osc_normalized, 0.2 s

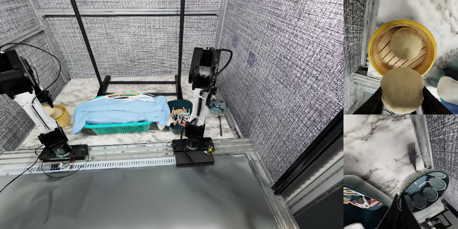R 215 -418 110, -11 -18 -98, -48 -85 21, 6. L 213 448 118, -2 -1 -100, 42 -91 0, 58. Camera -496 -160 669, 75 -6 -66, -8 -100 0

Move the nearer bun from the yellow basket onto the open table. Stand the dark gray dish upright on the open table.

[0.002, -0.002, 0.001, 0.000, 0.000, 0.000, 1.00, -0.006, -0.002, 0.004, -0.001, 0.007, 0.009, 0.04]
